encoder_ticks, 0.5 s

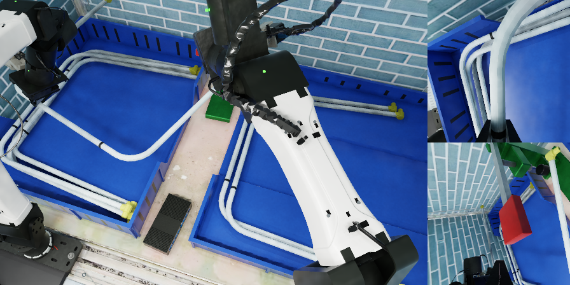R joints 39 94 107 -43 5 82, 379 -13 379, 71 49 -51, -32 -42 -85, 0. L joints 6 104 95 -91 -26 -67, 288 408 185, -20 42 -88, 90 -27 -34, 13. Camera -63 -160 800, 50 17 -85, 29 -96 -1
2497,3118,3267,1558,2100,2986,0,2118,3233,3134,1008,1748,1288,13

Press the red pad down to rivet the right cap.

2498,3157,3289,1633,2149,3048,0,2118,3233,3134,1008,1748,1288,0
